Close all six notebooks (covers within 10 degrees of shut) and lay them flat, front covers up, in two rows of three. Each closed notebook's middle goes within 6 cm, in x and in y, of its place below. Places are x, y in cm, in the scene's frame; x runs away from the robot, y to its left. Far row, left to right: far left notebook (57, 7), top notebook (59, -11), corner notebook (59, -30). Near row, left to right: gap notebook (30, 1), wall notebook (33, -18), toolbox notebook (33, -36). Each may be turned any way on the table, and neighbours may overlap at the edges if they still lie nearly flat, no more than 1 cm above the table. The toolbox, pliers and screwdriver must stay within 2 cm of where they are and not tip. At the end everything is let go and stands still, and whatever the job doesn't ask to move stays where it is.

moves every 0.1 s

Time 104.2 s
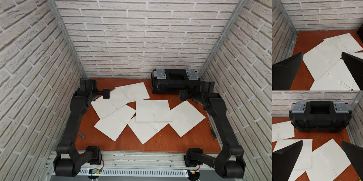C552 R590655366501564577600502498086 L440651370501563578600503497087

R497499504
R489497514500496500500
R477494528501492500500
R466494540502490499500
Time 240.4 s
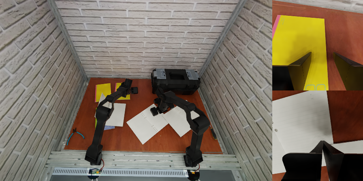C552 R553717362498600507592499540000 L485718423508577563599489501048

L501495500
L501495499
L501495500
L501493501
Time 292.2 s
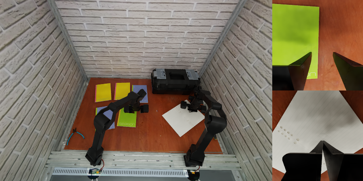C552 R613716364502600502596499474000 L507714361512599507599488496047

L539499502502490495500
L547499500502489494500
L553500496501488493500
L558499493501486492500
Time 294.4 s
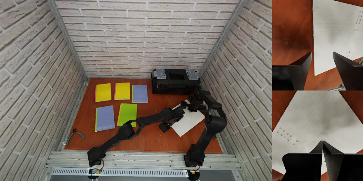C552 R614717365502600503596499474000 L574717339539591516577458549047

R503506502 L502503503
R503505502 L502503502
R502504502 L502503502501500500500
R501504501 L502502500
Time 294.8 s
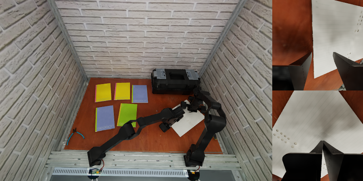C552 R614719366503600503596498473000 L574718340540590516577458549047

R500505500 L501502500
R500505500 L500503500
R500505500 L500503500
R500505500 L500503500
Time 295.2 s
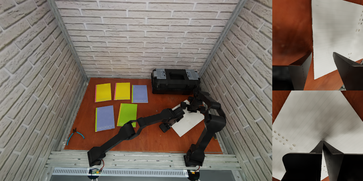C552 R614721366503600503596498473000 L574719340540590516577458548047

R500505500 L500504500
R500503499 L499503501
R500503500 L499503500
R500503500 L500502500
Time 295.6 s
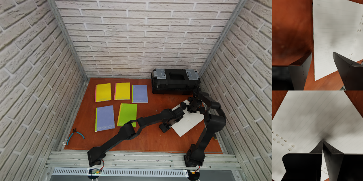C552 R614722366503600503596498473000 L574720340540590516577458548047

R501504500 L500503500
R500504499 L500503500
R500503499
R500502499 L499503501
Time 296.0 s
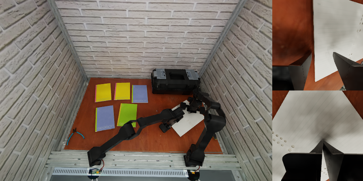C552 R614722366503600503596498473000 L574720340540590516577457548047

R500503499
R500503499
R500503499
R500503499
R500503499
R500503499
R500502499
R500502499 L499502500
R500503499
R500502500
R500503499
R500503499
R500503499 L500500500
R500504499 L500499500
R500504499 L501501500
R500505498 L502500501
R500504499 L502499501
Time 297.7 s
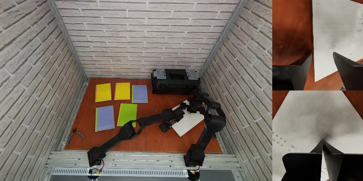C552 R614722366503600504596498473000 L575720340540590516577458548047

R499505499 L502499503
R500504499 L502499502
R499504499 L502500502
R500504499 L502499501
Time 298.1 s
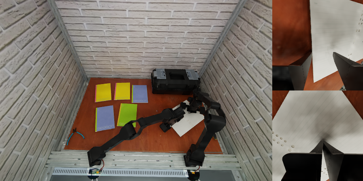C552 R614722366503600504596498473000 L576720341540590516577458548047

R500504499 L502498501501500499500
R500504499 L503497502
R500504499 L503496502499500498500
R500504499 L503494502500500498500
